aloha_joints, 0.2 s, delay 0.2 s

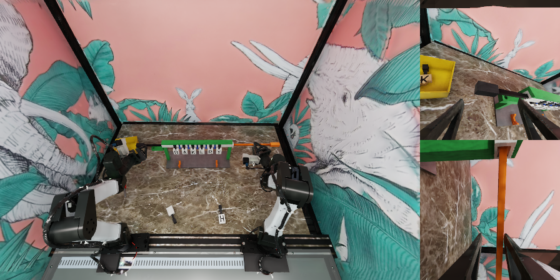R joints -12 107 33 71 -34 -89, 448 -311 149, 93 36 -5, 6 -2 100, 38. L joints 5 82 28 37 20 -25, 403 307 167, 94 -20 -27, -4 -87 49, 90. Camera -118 -55 897, 63 -1 -78, 0 -100 1
[0.084, 1.426, 0.497, 0.639, 0.342, -0.434, 0.99, -0.215, 1.871, 0.581, 1.244, -0.597, -1.561, 0.41]

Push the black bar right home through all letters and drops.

[0.087, 1.436, 0.514, 0.682, 0.348, -0.448, 1.00, -0.234, 1.879, 0.600, 1.283, -0.554, -1.572, 0.41]
